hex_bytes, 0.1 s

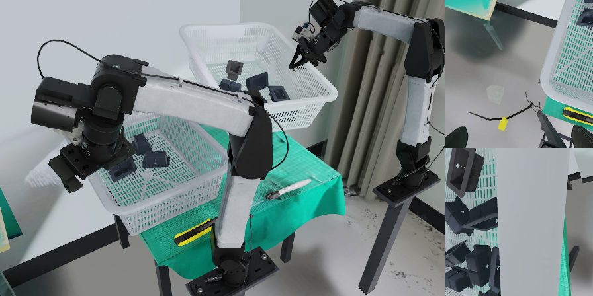R 235 539 1147, -64 76 12, 74 56 37, 17. L -250 479 548, -38 88 27, 61 2 80, 92. Camera 781, 0 60 80, 100 0 0

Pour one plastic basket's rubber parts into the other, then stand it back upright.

8227C57C882A8337EDFFF800800800800800800000
